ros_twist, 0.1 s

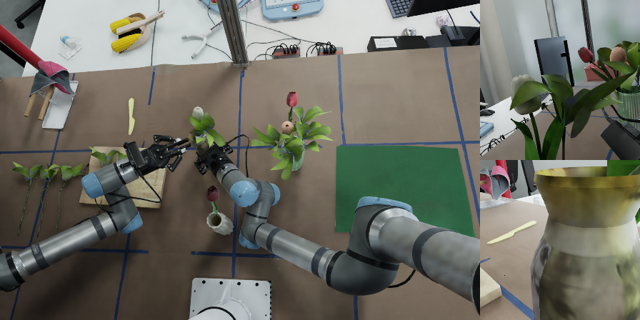R 581 107 57, 69 57 -45, 63 -77 0, 70. L 535 127 217, 51 -84 -21, -86 -48 -17, 17. Camera 166 -193 1093, 33 15 -93, 3 -99 -15

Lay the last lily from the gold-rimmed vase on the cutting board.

right_twist: {linear: {x: 0.000, y: 0.000, z: 0.000}, angular: {x: 0.00, y: 0.00, z: 0.00}}
right_gripper: {position: 0.029}
left_twist: {linear: {x: 0.052, y: -0.086, z: -0.018}, angular: {x: 0.00, y: 0.02, z: -0.02}}
left_gripper: {position: 0.016}
